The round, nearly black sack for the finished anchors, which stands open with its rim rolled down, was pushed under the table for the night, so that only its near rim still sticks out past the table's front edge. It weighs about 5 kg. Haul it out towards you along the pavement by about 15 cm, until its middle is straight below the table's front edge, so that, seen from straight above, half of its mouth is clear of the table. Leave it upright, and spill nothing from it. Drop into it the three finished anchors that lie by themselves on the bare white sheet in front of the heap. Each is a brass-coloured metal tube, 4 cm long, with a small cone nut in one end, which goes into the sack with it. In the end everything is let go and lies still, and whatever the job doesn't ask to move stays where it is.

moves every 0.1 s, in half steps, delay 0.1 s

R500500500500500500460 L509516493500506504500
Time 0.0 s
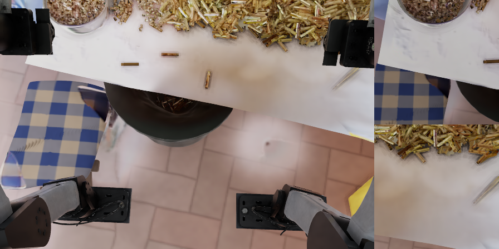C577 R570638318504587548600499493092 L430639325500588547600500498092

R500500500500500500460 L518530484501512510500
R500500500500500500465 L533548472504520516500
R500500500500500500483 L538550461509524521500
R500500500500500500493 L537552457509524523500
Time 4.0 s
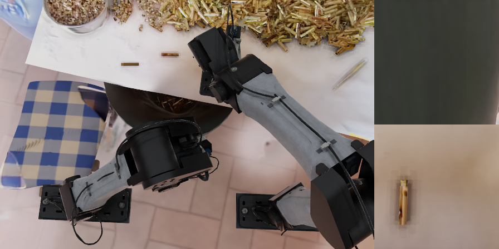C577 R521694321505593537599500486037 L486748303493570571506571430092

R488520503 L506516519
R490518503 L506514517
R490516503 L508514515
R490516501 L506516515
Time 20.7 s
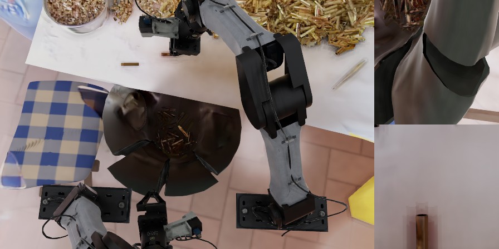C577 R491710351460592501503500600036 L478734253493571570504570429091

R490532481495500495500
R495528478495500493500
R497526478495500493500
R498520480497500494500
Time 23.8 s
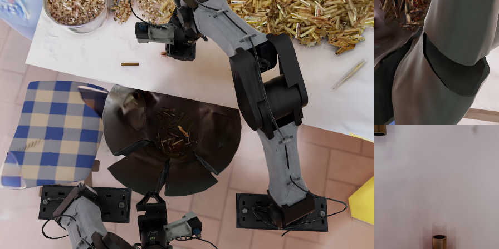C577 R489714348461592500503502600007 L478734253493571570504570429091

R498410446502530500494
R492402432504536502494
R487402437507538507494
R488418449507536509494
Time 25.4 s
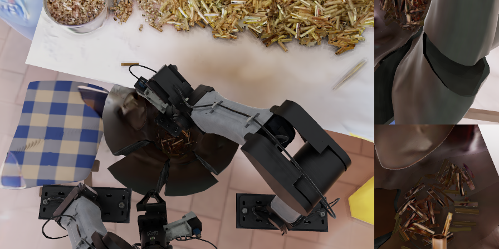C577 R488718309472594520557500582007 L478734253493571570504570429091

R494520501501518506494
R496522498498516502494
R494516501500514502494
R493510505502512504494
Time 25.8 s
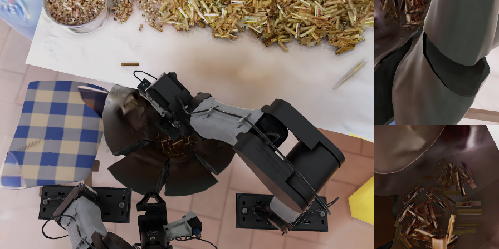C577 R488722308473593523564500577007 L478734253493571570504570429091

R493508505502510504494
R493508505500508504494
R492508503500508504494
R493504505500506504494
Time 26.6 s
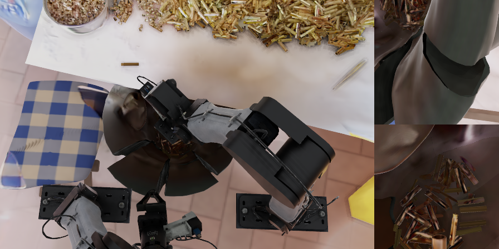C577 R489726307474593525569499573007 L478734253493571570504570429091

R489492507
R491492507
R491492505
R491492505
R491492505
R491494505
R491492505
R493494505
R493494505
R495494505
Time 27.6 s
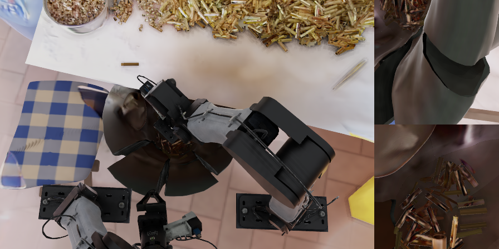C577 R488726308474593526569499572007 L478734253493571570504570429091

R496496504
hold
hold
hold
R500490500500500500530
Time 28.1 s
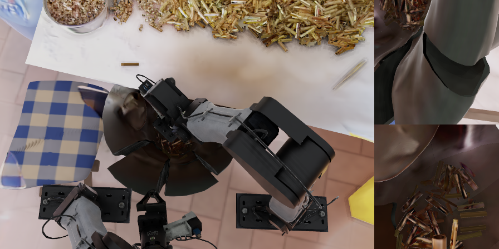C577 R488725308473593526569500572007 L478734253493571570504570429091

R500480500500500500530
R497450506500484500519
R494422515502470502500
R478400535505458507500
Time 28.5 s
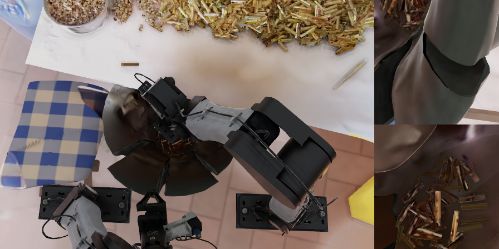C577 R488723307475594522566500575036 L478734253493571570504570429091

R474396551507452509500
R473410560507448507500
R473422562507444505500
R472442568505444505500
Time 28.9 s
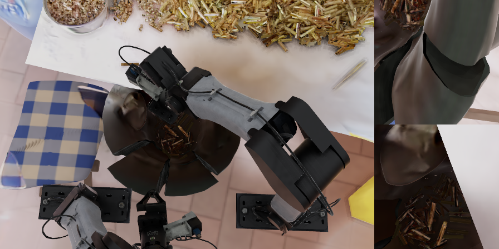C577 R484708315469593517550501587036 L478734253493571570504570429091

R474468570502444502500
R485492544500458500500
R485496542500460502500
R485496540498462500500
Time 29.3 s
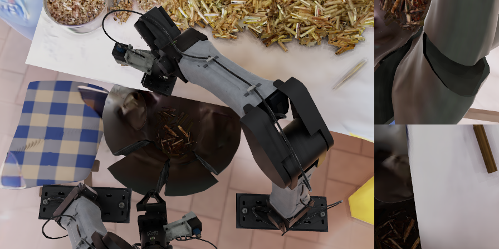C577 R479701327464593509527501596036 L478734253493571570504570429091

R484496548500466502500
R492502531500474502500
R495504525500478502500
R497508523498480500500
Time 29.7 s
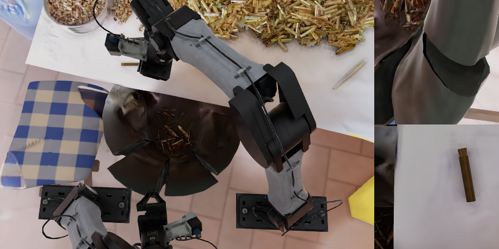C577 R476699333463593505514500599036 L478734253493571570504570429091

R497510525498482500500
R500512520496484500500
R502510518496486500500
R502508518498488500500
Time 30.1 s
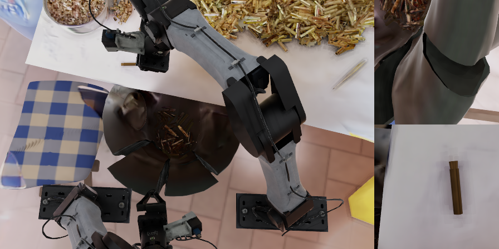C577 R475700337462593502505500600036 L478734253493571570504570429091

R502508516498488500500
R502510516496488500500
R503512512496490500500
R507512507496494500500
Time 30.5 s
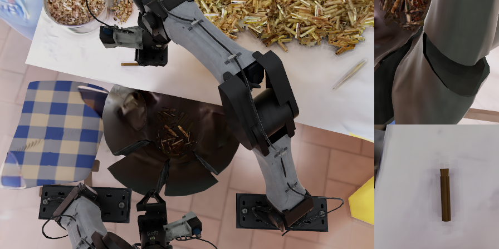C577 R473699340462592501500499600036 L478734253493571570504570429091

R510510501
R508510499
R510510501
R510510501
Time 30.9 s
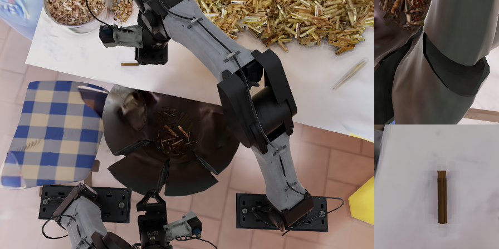C577 R473700340462592500499500600036 L478734253493571570504570429091

R508510501
R504506500
hold
hold
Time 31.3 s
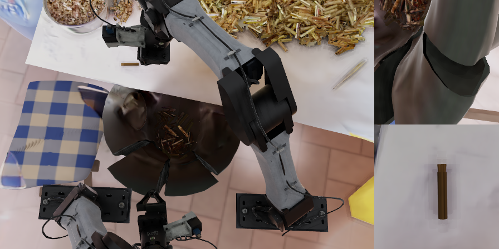C577 R474701340462592498499501600036 L478734253493571570504570429091

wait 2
R484512502
R468524504
R458536503
R456540501
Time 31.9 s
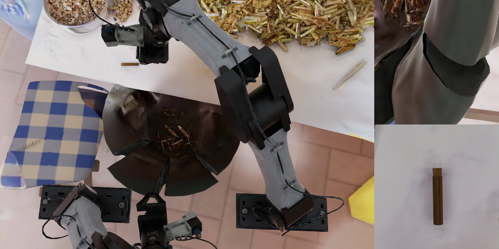C577 R473703342462592498499502600036 L478734253493571570504570429091

R455534497
R465518496
R474514499
R478514501
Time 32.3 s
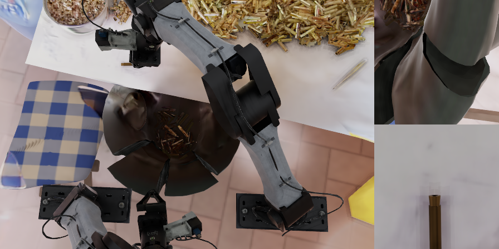C577 R469709342462592497499503600036 L478734253493571570504570429091

R478516499
R477520495
R477518495
R479516496
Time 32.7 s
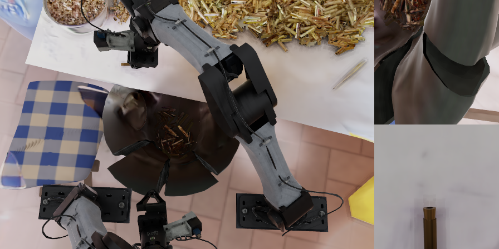C577 R467711342462592497499503600036 L478734253493571570504570429091

R479516496
R482512498
R483508496
R487504495
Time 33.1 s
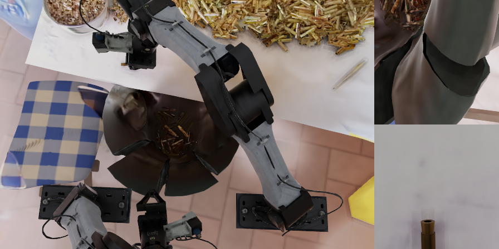C577 R466713343461592497499503600036 L478734253493571570504570429091

R487504495
R487506495
R487506495
R491504495
R498506496
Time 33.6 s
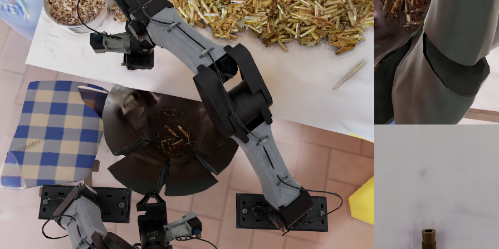C577 R464713342461592498499502600036 L478734253493571570504570429091

R502506500
R502506500
R502506500
R502506500
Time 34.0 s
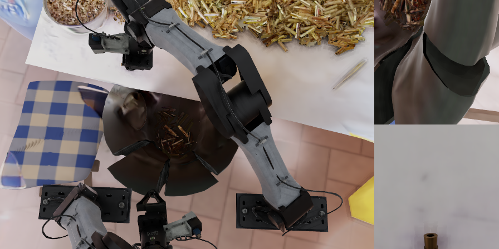C577 R464713342461592498499502600036 L478734253493571570504570429091

R502506500
R502504500
R502504498
R502504498
R502504498
R502504498500498498465
R502504498500498498465
R504504500500498498489
R504504500500500498494
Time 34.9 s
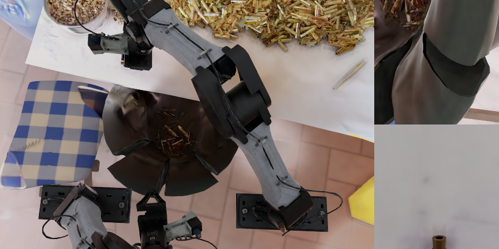C577 R463713342461592499499501600007 L478734253493571570504570429091

R504504500500500498494
R504504500500500498494
R504504500
R504504500
R504504500
R504504500
R507488493
R508472485500504498494
R518458464500514500494
R527446440500526500494
R526440434498528502494
R520442431501532506494
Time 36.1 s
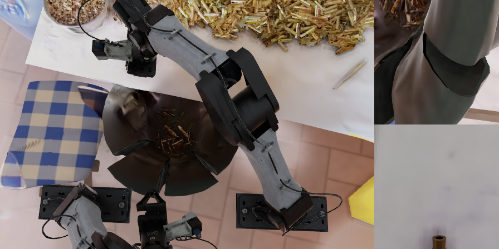C577 R467713336465594500505502600007 L478734253493571570504570429091

R520444431503536510494
R521446435503536510494
R519458435501538510494
R519474437503540512494
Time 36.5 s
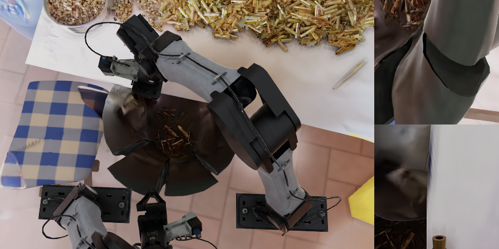C577 R472712323468594507521500598007 L478734253493571570504570429091

R517478442501536510494
R519498441499538508494
R513504454501538512494
R511502460503536512494
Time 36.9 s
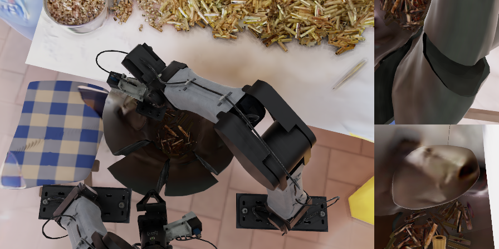C577 R476717314470595511534500594007 L478734253493571570504570429091

R503484475503528512494
R497480488504524514494
R492480497506522515494
R493484495504520514494
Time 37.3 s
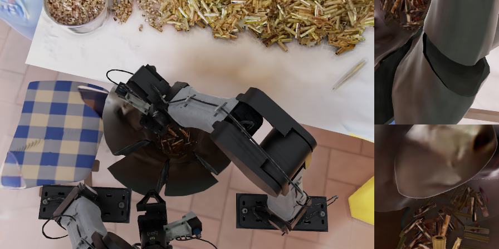C577 R479723309472595516546499589007 L478734253493571570504570429091

R493484493501516512494
R491484493501514512494
R491486493501512512494
R493490493501512510494
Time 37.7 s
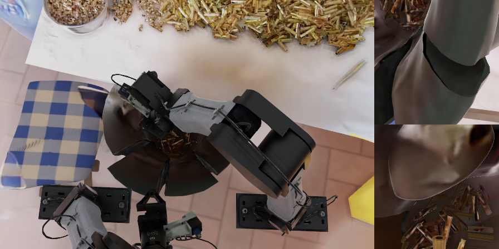C577 R479725308472594519552498586007 L478734253493571570504570429091

R493492493501512510494
R495494493501512508494
R495494493499508508494
R495492495499506508494
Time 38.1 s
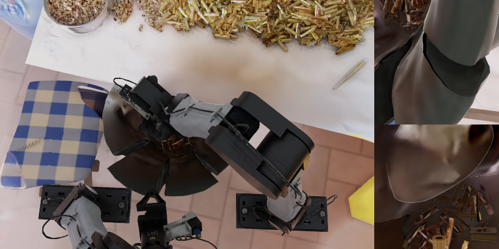C577 R479726308472594521556498583007 L478734253493571570504570429091

R493488495499504508494
R493486495499504508494
R493484495499502508494
R493484495499502508494
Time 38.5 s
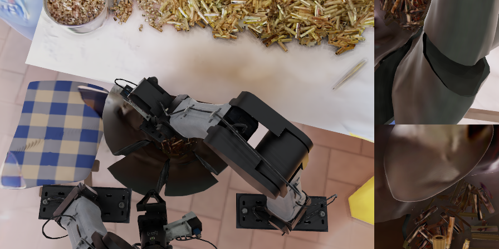C577 R479727308472594522557498582007 L478734253493571570504570429091

R492482497499502508494
R490480499499500508494
R488480501501500508494
R490482501501500506494
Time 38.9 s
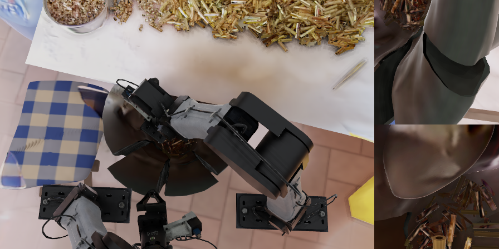C577 R479727307472594521558499582007 L478734253493571570504570429091

R492486501
R496494500
hold
hold
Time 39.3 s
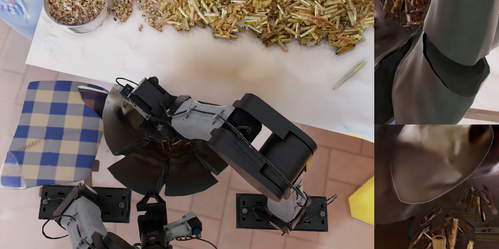C577 R478726307470593522558500581007 L478734253493571570504570429091

R500484500500500500540
R500468500500500500540
R508424501502500502538
R513384505502500504515
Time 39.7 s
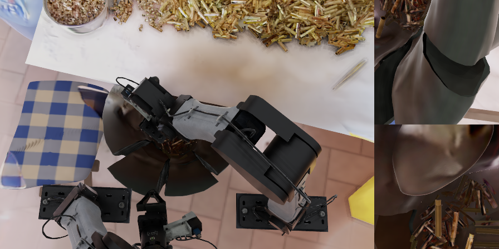C577 R481722305472594519558500582053 L478734253493571570504570429091

R523360509507500507507
R530354517509498509500
R536386518509498507500
R535418520507500507500
